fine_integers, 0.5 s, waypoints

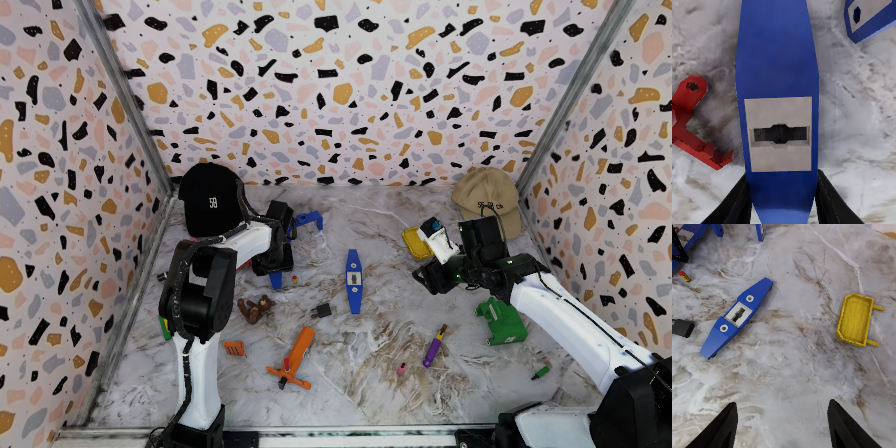R 328 -164 170, 53 38 -76, 59 -81 0, 63. L 424 208 23, 24 5 -97, 20 -98 0, 44. Camera -139 70 867, 65 -3 -76, -2 -100 3
32833,-16376,17035,-26246,-8503,-9782,6289,42357,20785,2327,-30773,-3057,-3889,4388

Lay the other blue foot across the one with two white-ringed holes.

32833,-16377,17035,-26226,-8506,-9785,6318,41408,21816,6661,-30926,-2141,-3312,2978
